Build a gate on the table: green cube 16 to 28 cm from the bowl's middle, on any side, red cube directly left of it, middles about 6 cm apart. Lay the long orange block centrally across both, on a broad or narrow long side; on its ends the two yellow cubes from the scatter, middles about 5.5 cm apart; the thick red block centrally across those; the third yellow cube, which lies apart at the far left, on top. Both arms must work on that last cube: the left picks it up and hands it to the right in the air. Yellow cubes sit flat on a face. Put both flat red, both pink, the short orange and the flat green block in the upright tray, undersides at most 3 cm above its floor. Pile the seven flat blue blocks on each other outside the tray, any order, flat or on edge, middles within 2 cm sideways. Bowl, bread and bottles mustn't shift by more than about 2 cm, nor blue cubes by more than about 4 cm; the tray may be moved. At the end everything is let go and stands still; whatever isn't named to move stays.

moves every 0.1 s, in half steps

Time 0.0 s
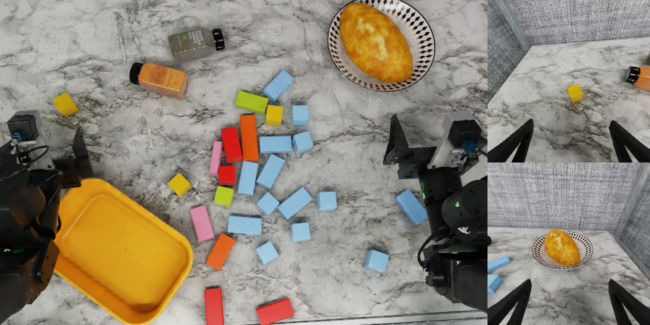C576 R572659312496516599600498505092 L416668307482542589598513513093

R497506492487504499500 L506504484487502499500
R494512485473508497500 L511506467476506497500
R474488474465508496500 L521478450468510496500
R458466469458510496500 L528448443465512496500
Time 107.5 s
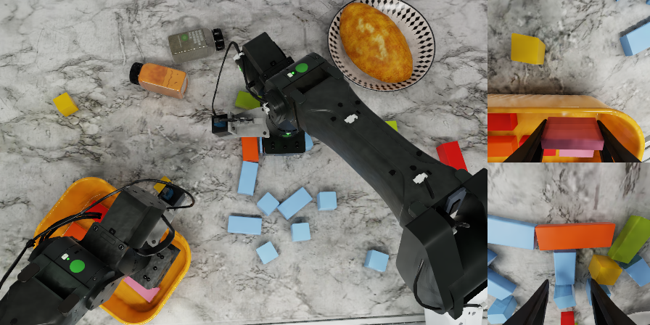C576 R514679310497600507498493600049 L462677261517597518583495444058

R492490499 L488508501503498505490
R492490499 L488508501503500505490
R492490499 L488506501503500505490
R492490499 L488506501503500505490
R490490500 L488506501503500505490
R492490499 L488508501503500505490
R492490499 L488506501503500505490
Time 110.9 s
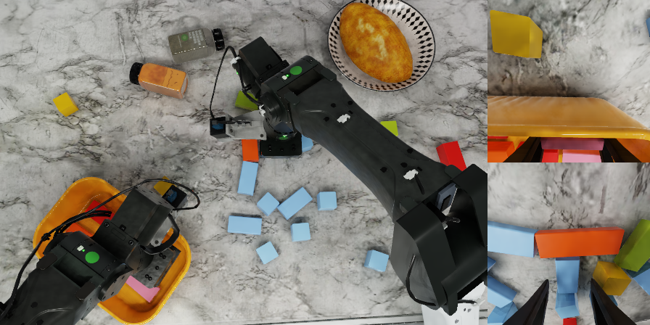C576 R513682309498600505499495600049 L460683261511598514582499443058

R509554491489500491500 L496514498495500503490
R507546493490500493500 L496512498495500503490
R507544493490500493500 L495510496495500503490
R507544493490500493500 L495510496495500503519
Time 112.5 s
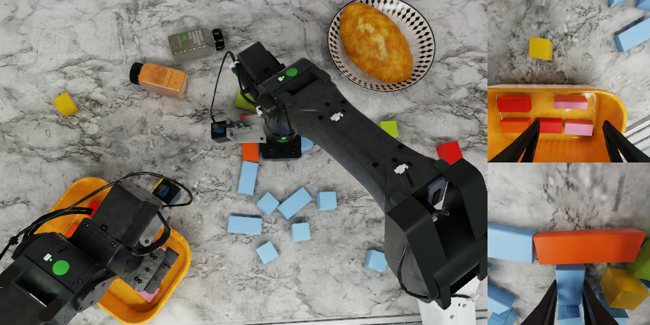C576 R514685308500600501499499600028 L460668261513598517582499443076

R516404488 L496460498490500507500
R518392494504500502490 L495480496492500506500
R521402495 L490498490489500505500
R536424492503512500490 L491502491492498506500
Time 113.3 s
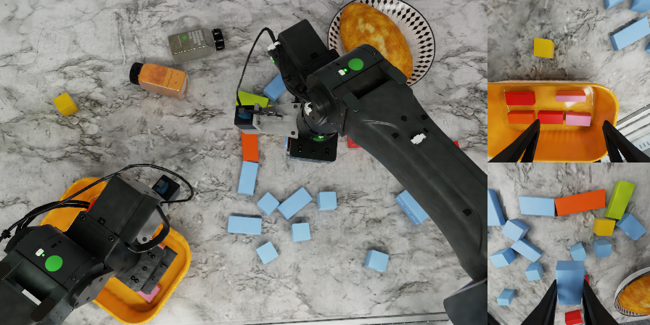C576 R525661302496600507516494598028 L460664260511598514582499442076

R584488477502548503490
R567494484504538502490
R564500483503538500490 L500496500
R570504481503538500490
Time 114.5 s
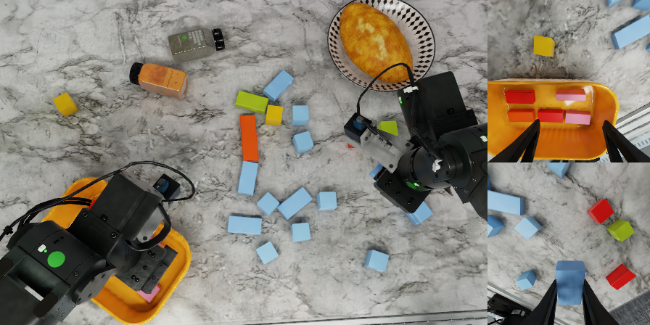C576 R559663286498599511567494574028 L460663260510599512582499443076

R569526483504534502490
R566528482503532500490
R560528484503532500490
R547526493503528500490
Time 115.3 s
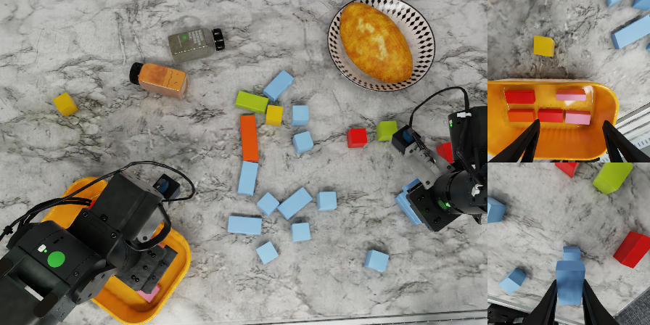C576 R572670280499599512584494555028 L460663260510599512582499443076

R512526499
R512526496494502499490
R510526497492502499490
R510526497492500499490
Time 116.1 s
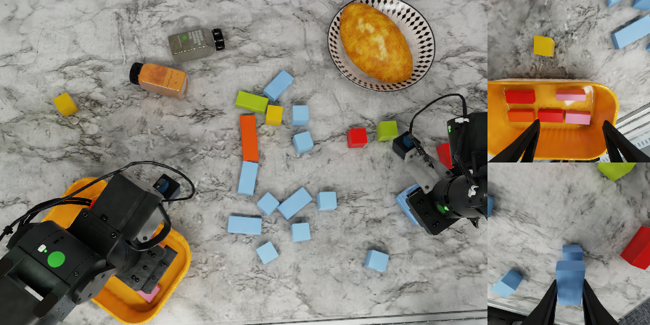C576 R574674278500600509585495553028 L460663260510599512582499443076

R507514500494498499490
R506514501
R507512500
R507512500
R507512500494500499490
R507514500494500499490
R507514500494500499490
R507514500494498499490
R507514500494498499490
R506514498494498499490
R506514498494500499490
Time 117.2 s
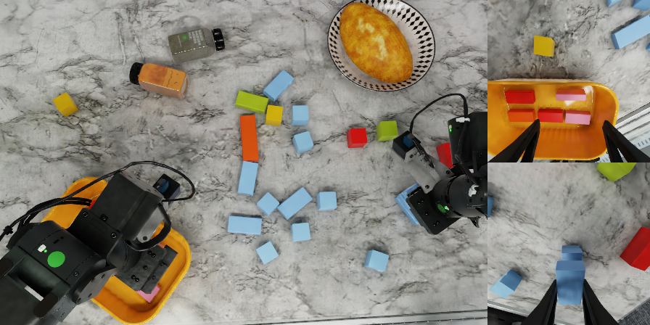C576 R574674278499600509584496553028 L460663260510599512582499443076

R506514498493500497490
R507512500493500497490
R506512501494500499490
R507512500494500499490
R507512500494500499490
R506512501
R507512500494500499490
R506512501
R506512501
R506512501494500499490
R507512500494500499490
R507512500494500499490
R506508501
R504506502
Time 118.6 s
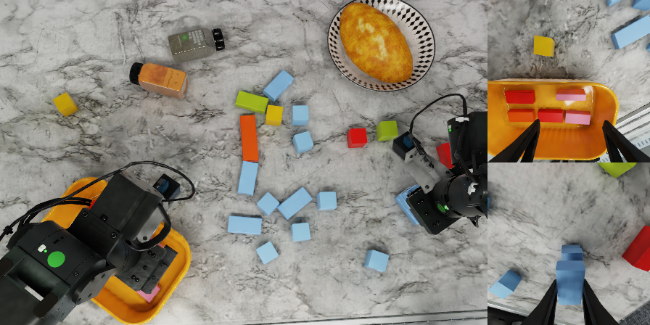C576 R574675278499600508585496553028 L460663260510599512582499443076

R504506502
R506514505
R510522510496498498490
R509526506492496499490
R507528500489496498490
R506522498489496498490
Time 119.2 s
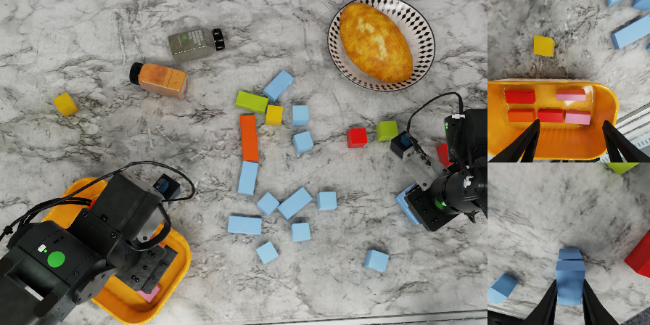C576 R574678279499600505584498554028 L460663260510599512582499443076

R506518498492496499490
R504512499494496499490
R504510499496496498490
R504510499496498498520
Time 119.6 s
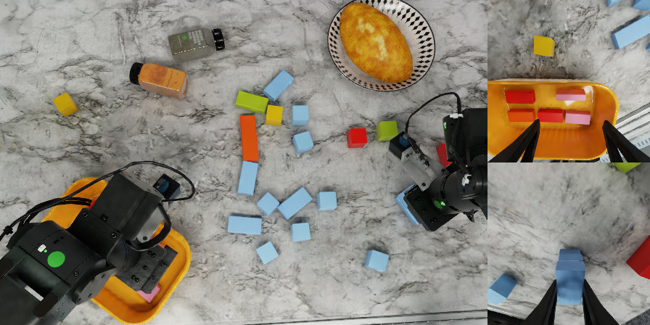C576 R574678279499600504584498554029 L460663260510599512582499443076

R506510498496498498520
R506510498496498498518
R506510498494498499500
R506510498494498499500
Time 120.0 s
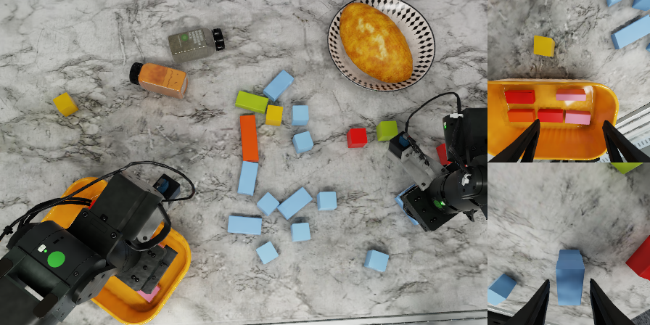C576 R574678279499600504584498555047 L460663260510599512582499443076

R506510498
R504506499
R504504499499498498500
R504494502502500499500
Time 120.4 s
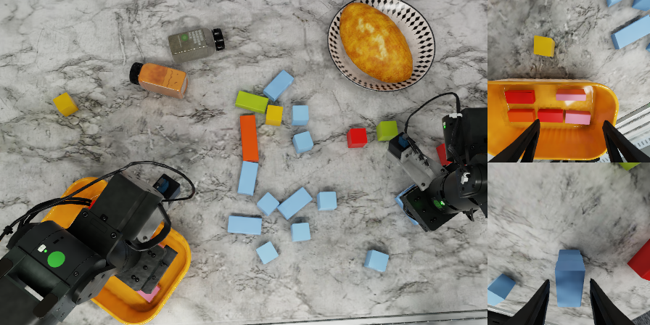C576 R575679279499600504584499555047 L460663260510599512582499443076

R504484502506500498500
R506462501513500498500
R504438499520500498500
R485424506516502498500
R464420516508504497500
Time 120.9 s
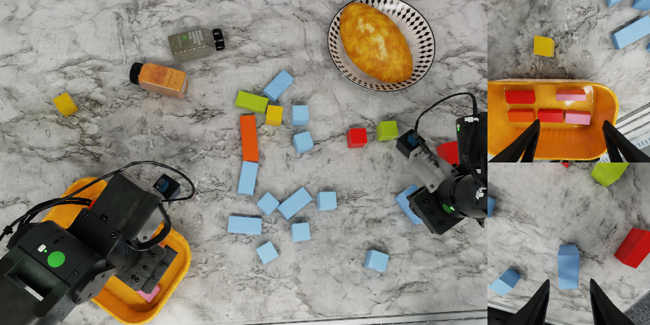C576 R574670279499599513584494555047 L460663260510599512582499443076

R443446534502512499500
R432472539501520502500
R431500537497526502500
R455504527498524501500
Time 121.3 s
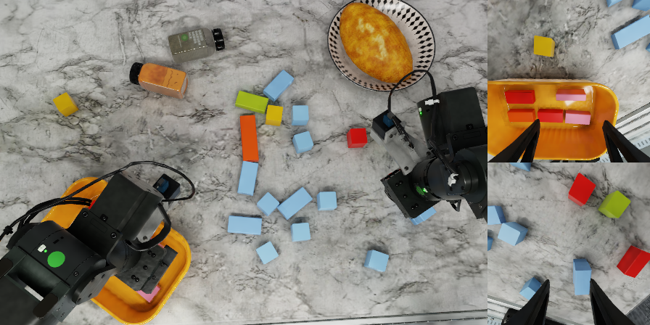C576 R563666284497599513585495553047 L460663260510599512582499443076

R452498532500526500500
R444496538501526502500
R428496544501524502500
R423502543498526501500
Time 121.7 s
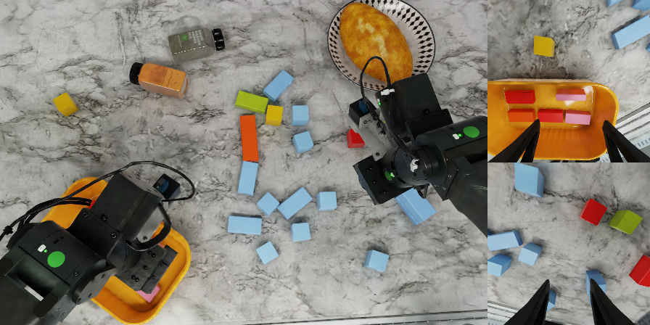C576 R551667289497599511590498544047 L460663260510599512582499443076

R423502540498528501500
R428502540498528501500
R426502538498528501500
R427504535497528500500
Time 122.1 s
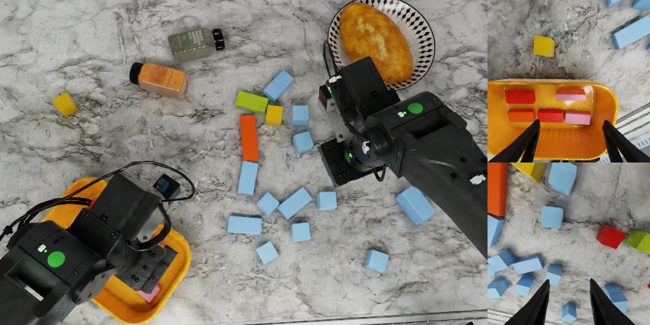C576 R538668295495599510594501535047 L460663260510599512582499443076

R428504534497526500500
R427506532496526501500
R427506532494526499500
R431506530494526499500
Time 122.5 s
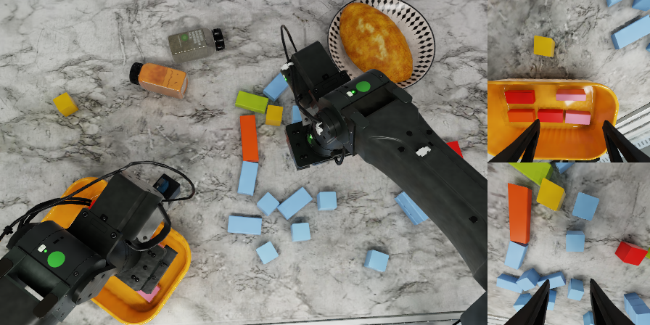C576 R525669301495600508597503526047 L460663260510599512582499443076

R427508528494526499500
R425510526494526499500
R428510527494524499500
R434512528496524501500
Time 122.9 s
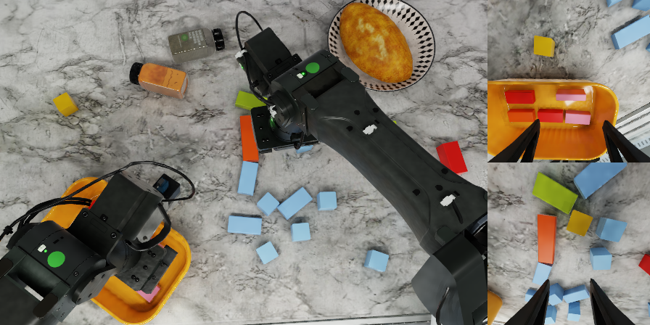C576 R512670306494600507599505516047 L460663260510599512582499443076

R443514524496522501500
R452516522496520501500
R458516520497518500500
R469514512497514500500
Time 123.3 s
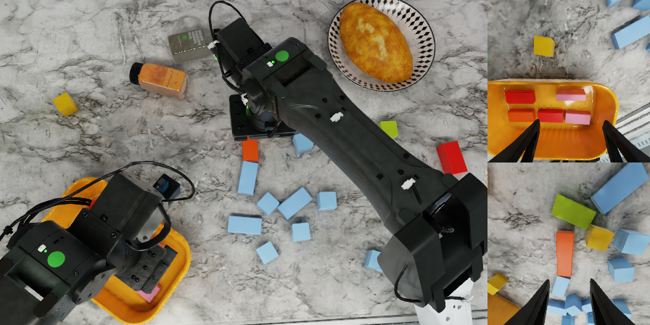C576 R505671310492599507599507509047 L460663260510599512582499443076

R480518507498510497500
R488522504498506497500
R490526507
R490528507
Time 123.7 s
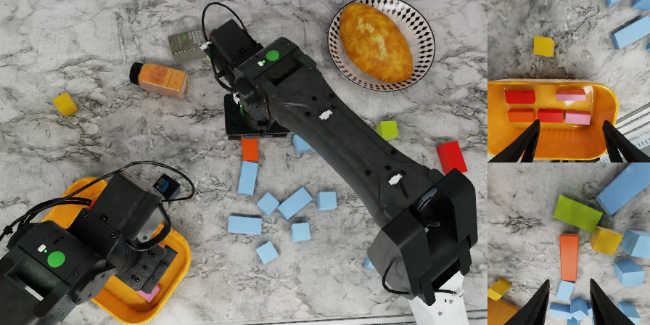C576 R502674310493600505600507505047 L460663260510599512582499443076

R487526509
R485524510
R484522512
R487518512
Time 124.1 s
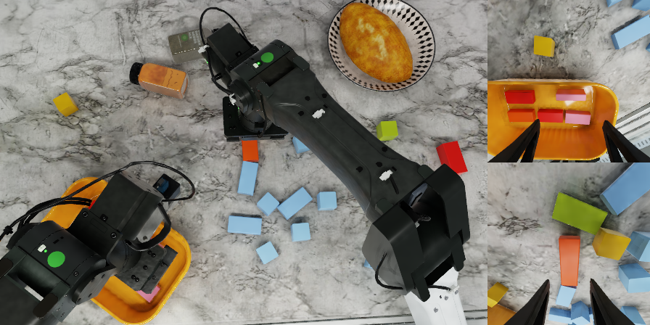C576 R502676310494600504600506505047 L460663260510599512582499443076

R488512511
R490508510
R491508509
R491508509
R491508509
R493508507
R493510507
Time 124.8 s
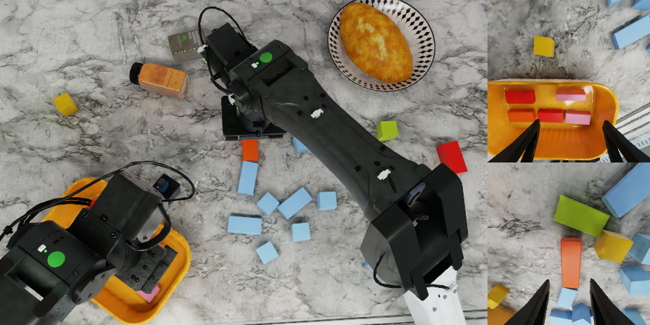C576 R501677311493600505600507505047 L460663260510599512582499443076

R493510507
R492510506
R493510507
R493510507
R493508507
R493508507
R493508507
R495510506
R495510506
R495508503
R495506503
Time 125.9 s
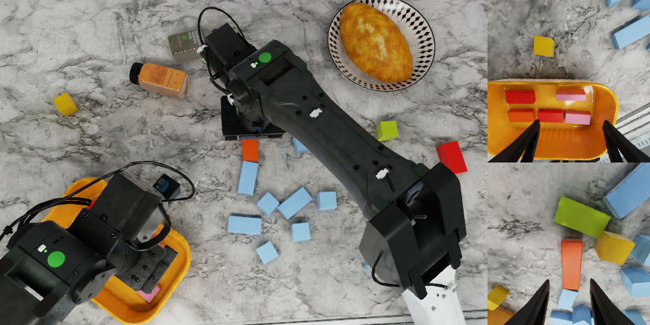C576 R501677311493600505600507504047 L460663260510599512582499443076

R495506503
R496506505
R496506505
R496506505
R496506505
R496506505
R498504504
R501502504
R501500504
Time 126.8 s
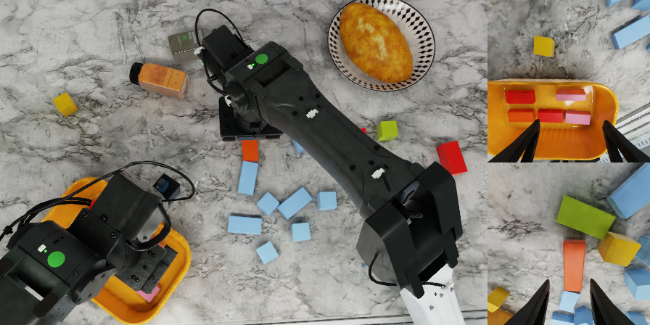C576 R500678311493600505600507505047 L460663260510599512582499443076

R502498506
R502500506
R502500503
R504500502
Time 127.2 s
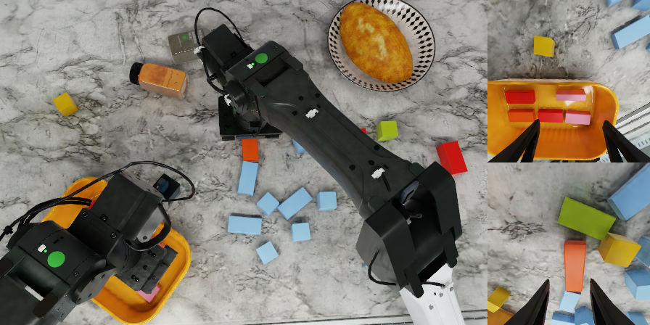C576 R500678311493600505600507504047 L460663260510599512582499443076

R504500502
R506514498498500494500
R509528496496500491500
R510542493492498489500
R510550490490498490500
R509542491491498491500
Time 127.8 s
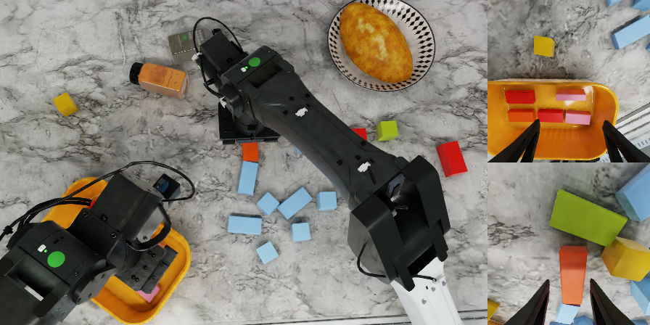C576 R501684311497600501600503504047 L460663260510599512582499443076

R509532491493498493500
R508524494495498494500
R508522494495498494500
R508518494497498495500
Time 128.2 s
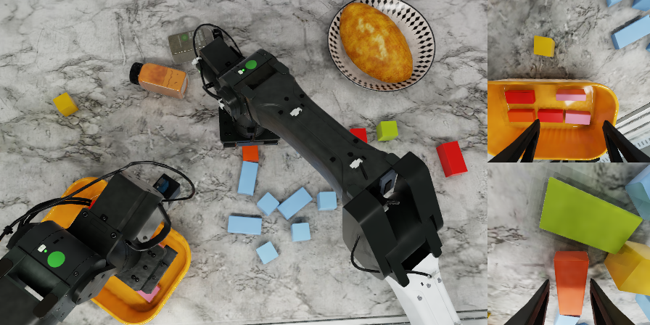C576 R501687310499600500600501504047 L460663260510599512582499443076

R508520494494498495500
R507522493494498495500
R507524493494498495500
R509524491494498495491
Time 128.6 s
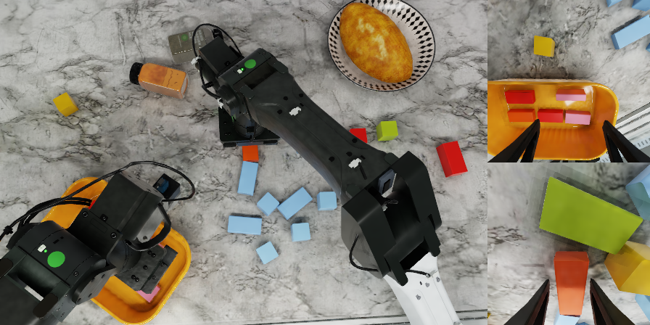C576 R501687310499600499600501504047 L460663260510599512582499443076

R508524494497498495491
R507524493495498496495
R506524491495498496500
R506524491495498496500
R507524493495498496500
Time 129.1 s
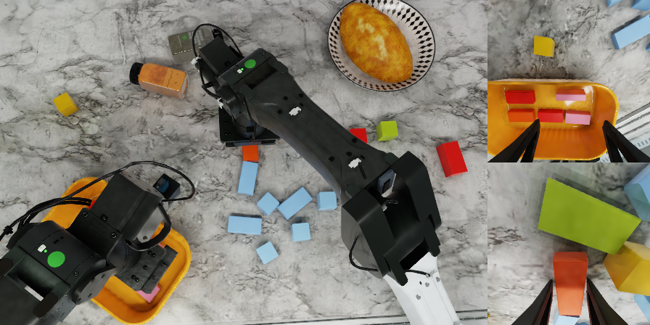C576 R501687310500600499600500504039 L460663260510599512582499443076

R507524490495498496462
R507524490495498496462
R507524490494498495473
R509524489494498495473
R507524490494498495473
R505512494496498498490
R504500495500498500490
R505488494
R507476490
R507440490501498502490
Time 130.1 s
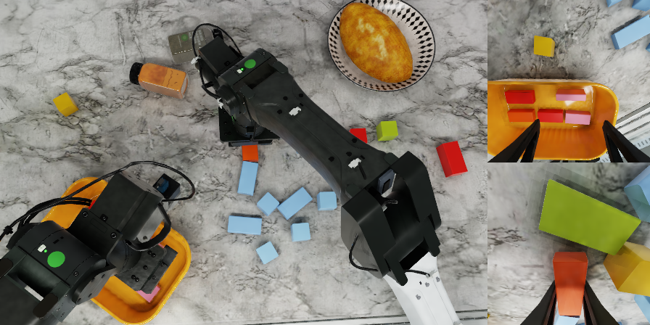C576 R501687311500600500600500504029 L460663260510599512582499443076

R507404490505498504490
R523384498506494505490
R539372506511488509490
R546394509512472506490
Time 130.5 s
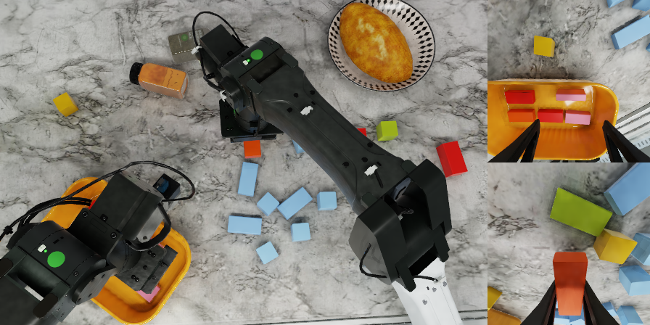C576 R502678310498600501600502507029 L460663260510599512582499443076

R549426509511460505490
R554460503506450498490
R555482498505444494490
R560482498506440495490
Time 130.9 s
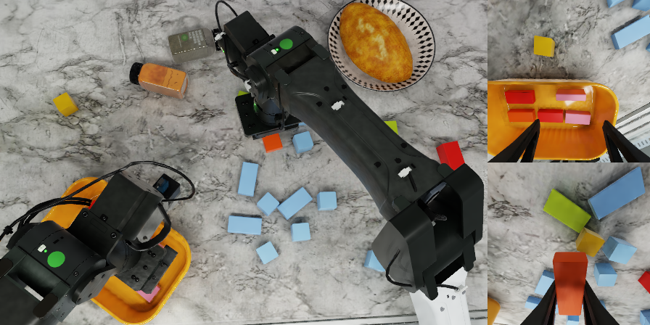C576 R510673311498600502596501528029 L460663260510599512582499443076

R567472504510438497490
R570464509512438499490
R570464509512438499490
R571470506510436497490
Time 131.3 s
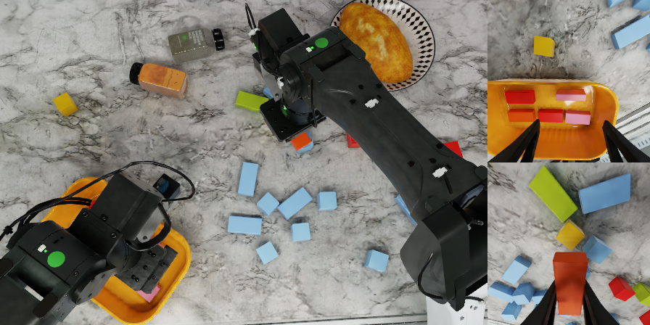C576 R521672312499600504585499553029 L460663260510599512582499443076

R570476501510436497490
R570478501509436496490
R570476501510436497490
R568474503510436497490
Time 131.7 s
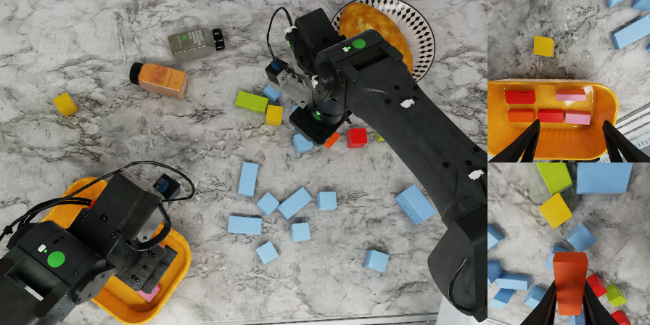C576 R530672312500600504569497572029 L460663260510599512582499443076

R569476500509436499490
R569476500508436497490
R568478498508436497490
R566480497508434497490
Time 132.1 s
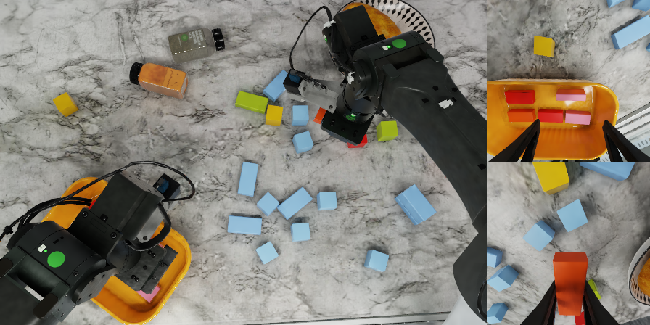C576 R543672313500600506544494590029 L460663260510599512582499443076

R567480494508434497490
R565480495508434497490
R563480495508436497490
R540482494506450498490
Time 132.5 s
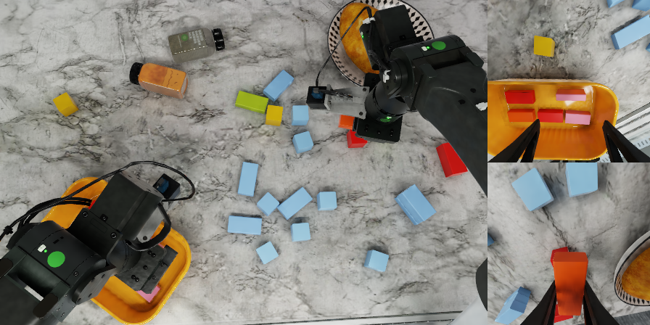C576 R553671313501600508518492598029 L460663260510599512582499443076

R530486493504452499490
R526490491504452499490
R523500488500462500490
R522504486498476501490
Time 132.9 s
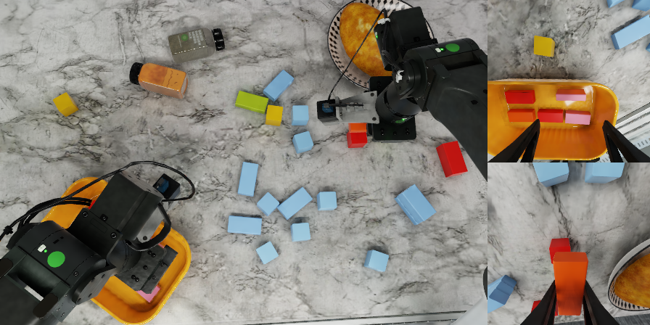C576 R557672314501600509499491600029 L460663260510599512582499443076

R516504488497486502490
R511506485497490502490
R510510483494494502490
R512516482492496503490
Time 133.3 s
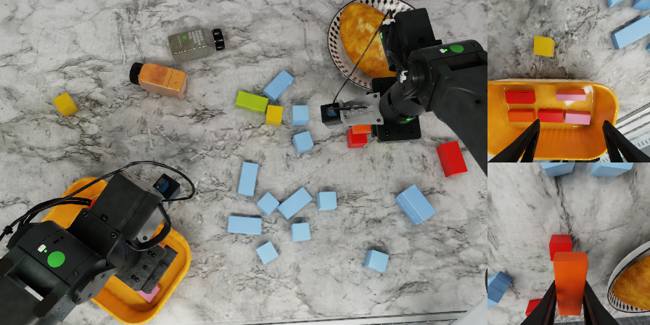C576 R558673314501600509494492599029 L460663260510599512582499443076

R513516483492498503490
R512518482492498503490
R507516483492498503490
R504514482492498503490
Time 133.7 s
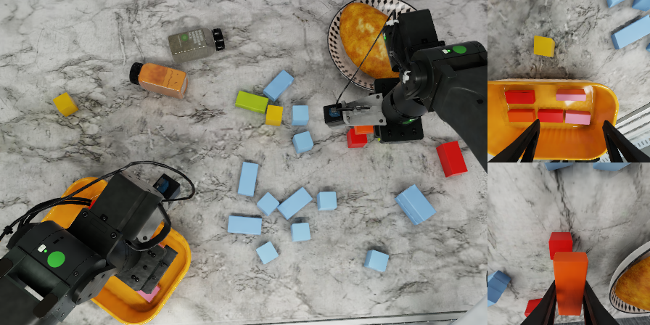C576 R559674314502600508494492600029 L460663260510599512582499443076

R503512483492498503490
R503512483492498503490
R503510483492498503490
R503510483492498503490
R503508483492498503490
R503508483492498503490
R503508483492498503490
R503506483492498503490
R503506483492498503490
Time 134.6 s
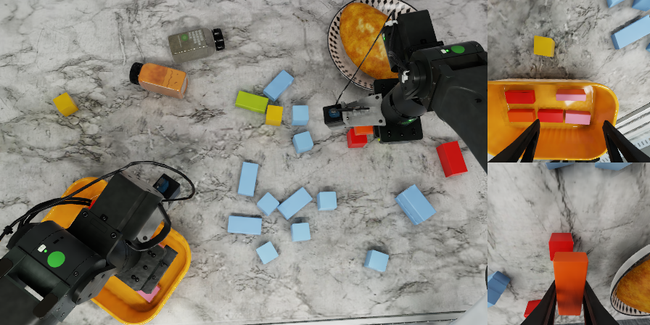C576 R560675314502600508494493600029 L460663260510599512582499443076

R503506483494498502490
R503506483494498502490
R501506484494498502490
R503506483494500502490
R501506484495500503490
R501506484495500503490
R502506486495500503490
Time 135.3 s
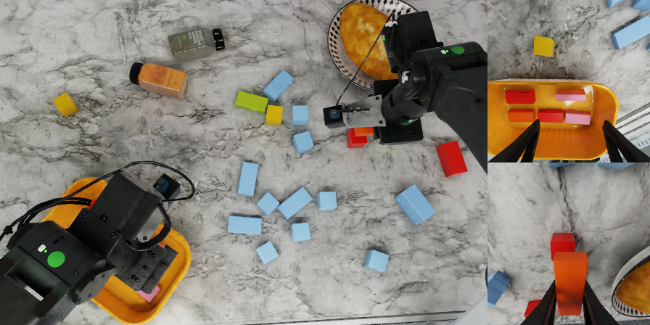C576 R560675313502600507494493600029 L460663260510599512582499443076

R502504486495500503490
R501504487
R501504487
R501504487
R501504487
R501504487
R502502489
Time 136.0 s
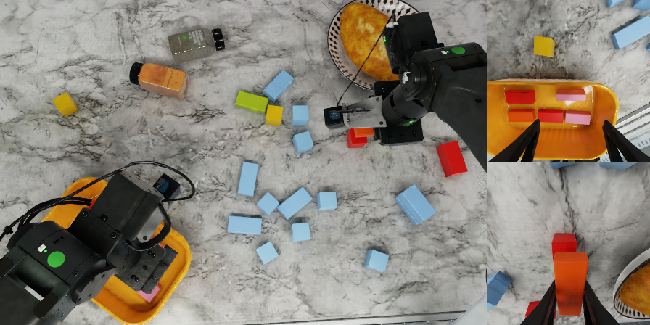C576 R560676313501600506494494600029 L460663260510599512582499443076

R501500492
R501498494
R501498494
R501498494
R501498494
R501498494
R496508498499494498490
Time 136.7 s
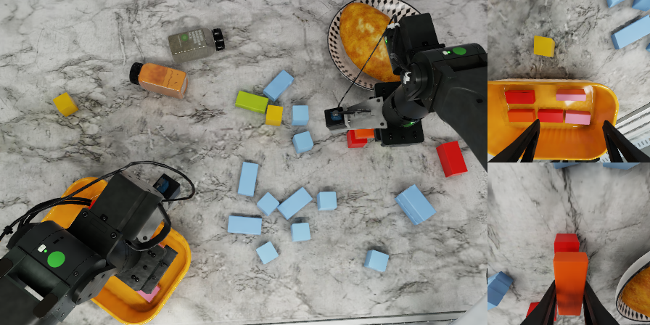C576 R560676312500600505494495600029 L460663260510599512582499443076

R494514502499490498490
R494520502496490498490
R497526500494490499490
R497522500494492499490
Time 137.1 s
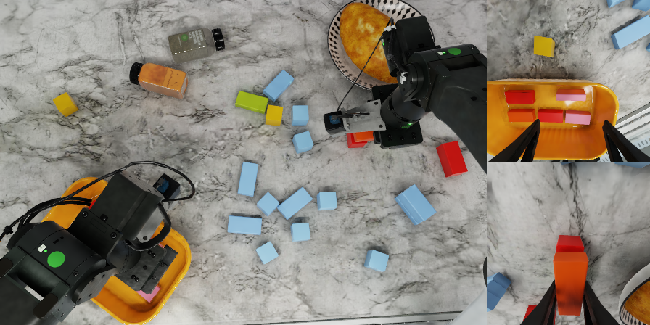C576 R560678312501600502490498599029 L460663260510599512582499443076

R497514500497492500490
R496508501
R497504502
R497506502500498500520
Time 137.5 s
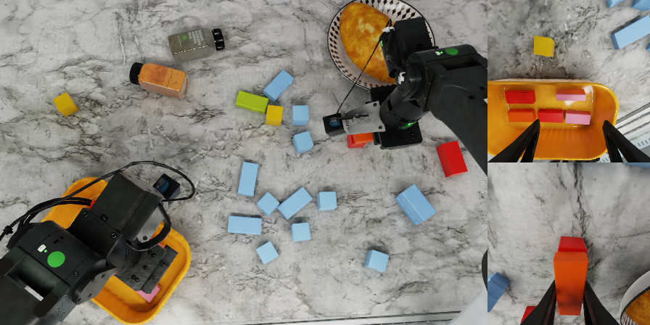C576 R560679312501600502488498599029 L460663260510599512582499443076

R494504502500498500520
R494504502500498500518
R497504502
R497506502
R497504502
R497504502
R497502502
R496492501503500500500
R496482501
R497452495506500501500
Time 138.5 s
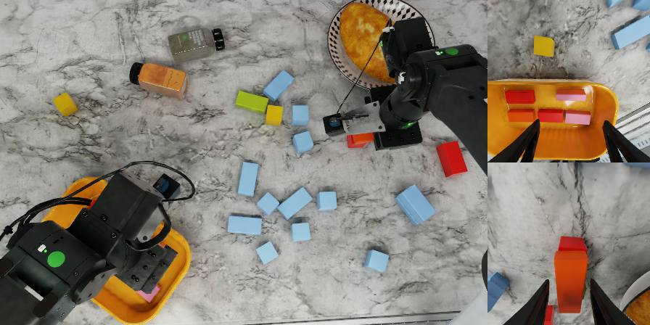C576 R560679311501600501488499599048 L460663260510599512582499443076

R497422490508500501500
R476398500511502502500
R452382515514504502500
R427414525512510503500
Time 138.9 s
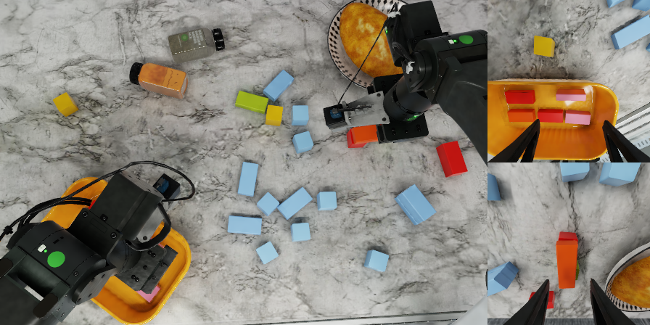C576 R556667313500600506488494599048 L460663260510599512582499443076

R415456519507516503500
R414494515500522503500
R444510511497520502500
R443514514498522501500
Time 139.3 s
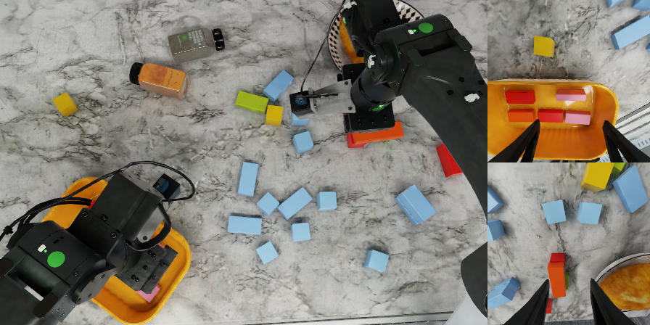C576 R544666315498600507493493600048 L460663260510599512582499443076

R434508515498522501500
R425504522501522502500
R412510519500522503500
R413514513498524501500
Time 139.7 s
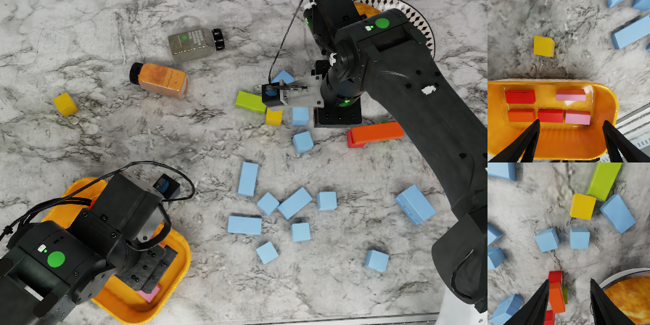C576 R532668318498600506501494600048 L460663260510599512582499443076

R422512514498524501500
R424514518500524503500
R434514518501522502500
R443514516501522502500
